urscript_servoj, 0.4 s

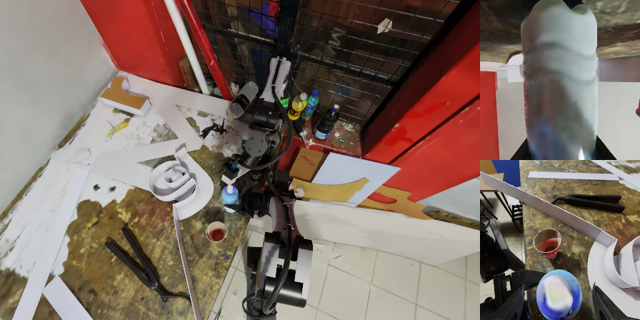R joints 75 40 36 -33 18 12, 112 -10 190, 48 67 -56, 82 -58 1, 67. L joints -99 86 40 -38 -67 99, 121 -5 107, 91 -18 -38, 20 98 2, 49. Camera 78 230 895, 1 -44 -90, -100 -3 0
servoj([1.3115, 0.7039, 0.6349, -0.5721, 0.3081, 0.2056]) # right
rq_move(68) # right
servoj([-1.7226, 1.4968, 0.6898, -0.6581, -1.1764, 1.7192]) # left
rq_move(119) # left

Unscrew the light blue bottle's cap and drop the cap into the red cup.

servoj([1.2556, 1.0229, 1.0755, -1.0140, 0.2189, 0.6002]) # right
rq_move(65) # right
servoj([-1.7226, 1.4979, 0.6899, -0.6581, -1.1776, 1.7192]) # left
rq_move(143) # left
